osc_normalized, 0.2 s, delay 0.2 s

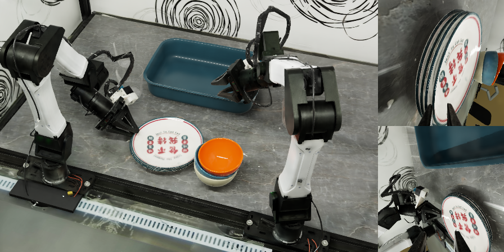R 292 -49 173, 15 80 -58, -12 -57 -82, 30. L 177 161 54, -2 -82 -58, -1 -58 82, 17. Camera -765 -302 1089, 68 22 -70, 31 -95 0

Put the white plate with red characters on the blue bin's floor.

[0.000, 0.000, 0.000, 0.000, 0.000, 0.000, 0.33, 0.001, -0.026, -0.017, 0.000, 0.000, 0.000, 0.64]
